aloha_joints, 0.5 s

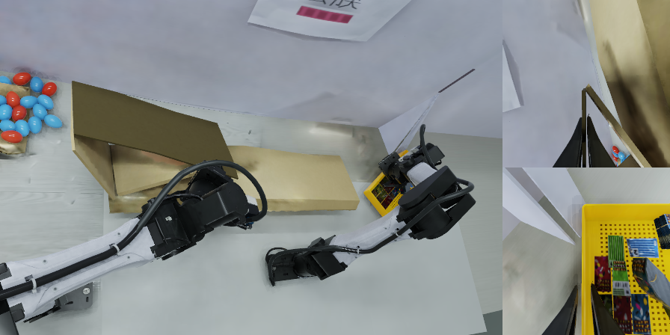R joints -54 113 65 -9 1 1, 270 -688 27, 31 -44 -84, -82 -57 0, 16. L joints -70 77 57 -16 -31 69, 214 -26 231, 72 -47 -51, -42 28 -86, 4. Camera -2 204 917, 27 -39 -88, -12 -92 38
[-1.226, 1.350, 0.990, -0.281, -0.540, 1.208, 0.04, -0.950, 1.975, 1.132, -0.160, 0.012, 0.009, 0.17]

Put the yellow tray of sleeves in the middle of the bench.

[-1.030, 1.443, 1.348, -0.654, -0.241, 1.033, 0.00, -0.959, 1.924, 1.161, -0.237, 0.007, 0.002, 0.00]
